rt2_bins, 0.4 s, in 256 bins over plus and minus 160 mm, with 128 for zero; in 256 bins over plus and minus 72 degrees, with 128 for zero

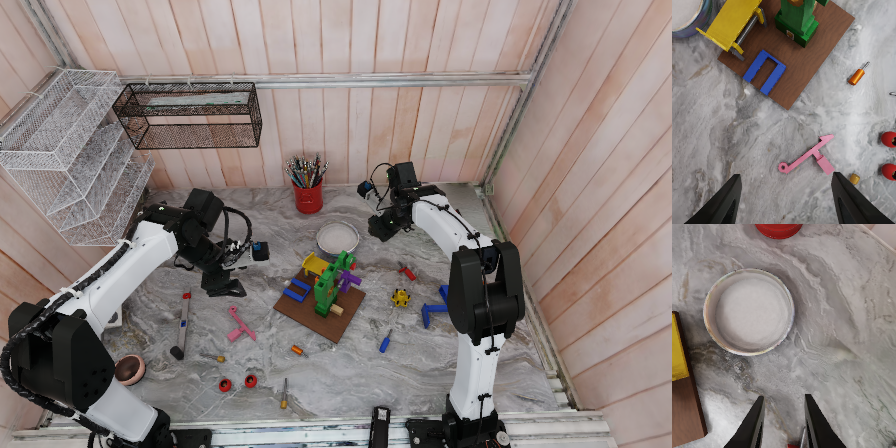R 471 -172 119, 40 34 -85, 66 -75 1, 27. L 302 150 159, 6 -39 -92, -100 -8 -3, 65. Camera -115 -55 858, 63 -1 -77, -3 -100 -1

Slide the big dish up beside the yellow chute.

0 166 141 108 128 130 130 190 94 155 156 118 124 172 99
